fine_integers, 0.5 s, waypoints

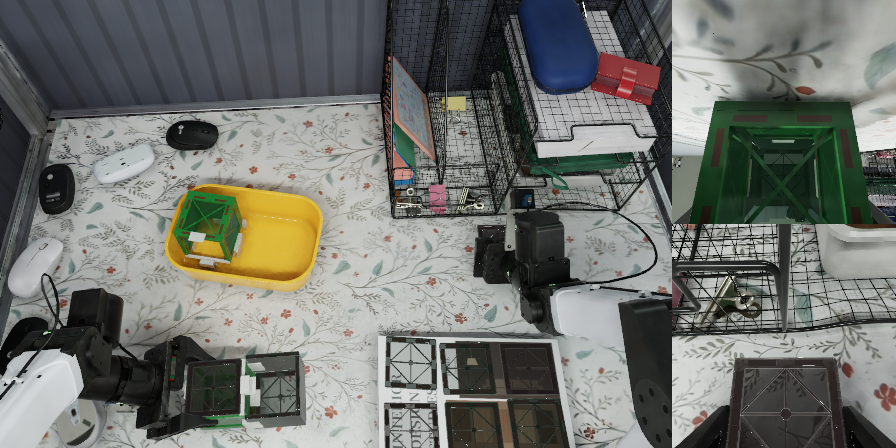R 414 -279 14, 71 -3 -70, -5 -100 0, 74. L 184 190 61, 0 -71 -70, 100 0 -1, 77. Camera -5 11 864, 49 -1 -87, -5 -100 -1
41399,-27943,1358,28794,-641,12070,7355,18399,18992,6110,17527,17636,-7411,7705

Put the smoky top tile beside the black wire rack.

41296,-28013,1371,28792,-644,12075,8916,18341,19536,5447,17825,17980,-7109,3536
